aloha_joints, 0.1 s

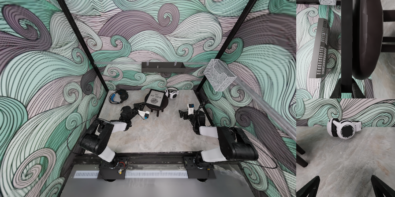R joints -2 88 23 43 -15 -1, 389 -280 102, 90 21 -37, 20 -98 -8, 88. L joints -20 95 34 59 21 90, 396 90 198, 75 -67 -3, -4 1 -100, 15. Camera -54 57 795, 65 0 -76, 0 -100 0
[-0.342, 1.665, 0.594, 1.032, 0.368, 1.572, 0.17, -0.042, 1.541, 0.400, 0.750, -0.260, -0.019, 1.00]

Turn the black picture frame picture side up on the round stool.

[-0.341, 1.709, 0.582, 1.082, 0.386, 1.574, 0.00, -0.042, 1.541, 0.400, 0.749, -0.260, -0.019, 1.00]
